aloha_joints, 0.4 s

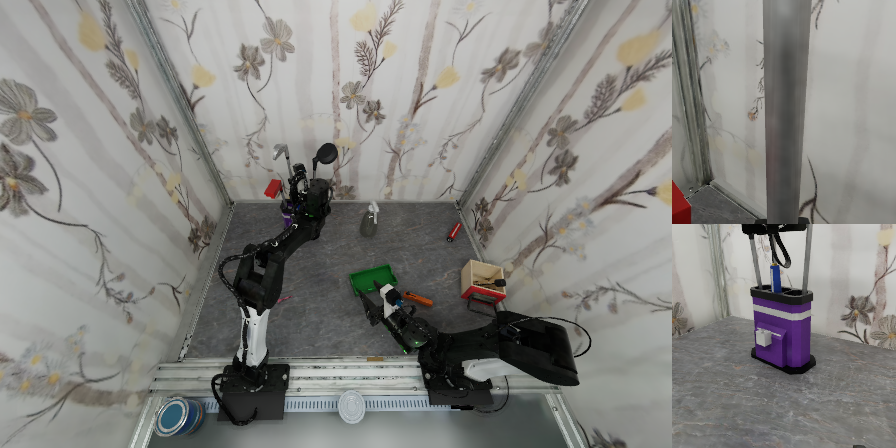R joints 70 77 10 71 36 -1, 204 -39 191, 83 55 3, 56 -83 0, 54. L joints -24 119 95 20 -59 -6, 563 214 309, 82 57 -2, 57 -82 2, 11. Camera -112 73 897, 63 -2 -78, -1 -100 1
[-0.420, 2.069, 1.653, 0.349, -1.033, -0.105, 0.12, 1.222, 1.347, 0.175, 1.239, 0.629, -0.018, 0.55]

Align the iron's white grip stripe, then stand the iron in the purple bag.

[-0.424, 2.162, 1.566, 0.470, -1.018, -0.117, 0.00, 1.222, 1.347, 0.175, 1.239, 0.629, -0.018, 0.56]
